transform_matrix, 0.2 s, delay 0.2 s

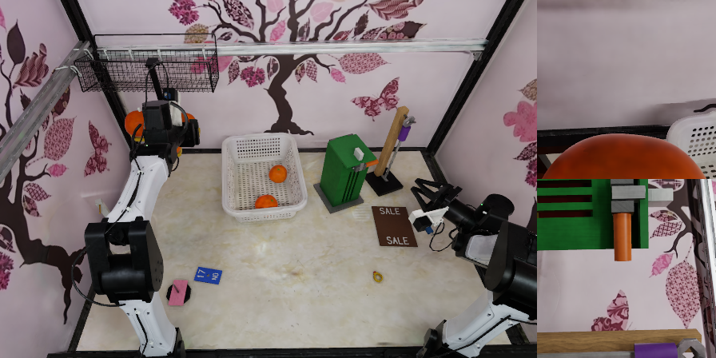R 395 -340 208, 77 63 1, -1 1 100, 34. L 553 309 305, 91 -6 -41, -6 -100 1, 69. Camera -139 77 873, 65 -1 -76, -2 -100 -1
right matrix: -0.633 -0.012 0.774 0.395 0.774 0.007 0.633 -0.340 -0.013 1.000 0.005 0.208; gripper: 0.034
left matrix: 0.406 -0.059 0.912 0.553 -0.014 -0.998 -0.059 0.309 0.914 0.011 -0.406 0.305; gripper: 0.069

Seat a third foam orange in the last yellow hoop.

right matrix: -0.633 -0.014 0.774 0.395 0.774 0.008 0.633 -0.340 -0.016 1.000 0.006 0.208
left matrix: 0.373 -0.070 0.925 0.561 -0.026 -0.998 -0.066 0.304 0.927 0.000 -0.374 0.305; gripper: 0.064
